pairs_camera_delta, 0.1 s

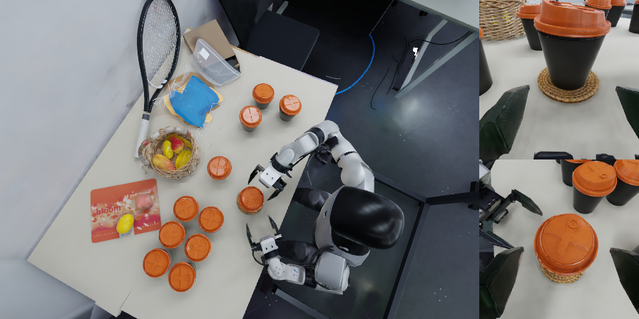R 70 107 808, -53 74 42, -75 -64 18, 81. L 71 231 867, -34 -85 41, 94 -33 9, 81. Camera 955, 0 -27 -96

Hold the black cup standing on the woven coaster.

R: position x=+0 y=+0 z=+0 rotation rx=+0.0 ry=+0.0 rz=+0.1 grip=-3 | L: position x=+0 y=+0 z=+0 rotation rx=-0.1 ry=+0.1 rz=-0.1 grip=+1
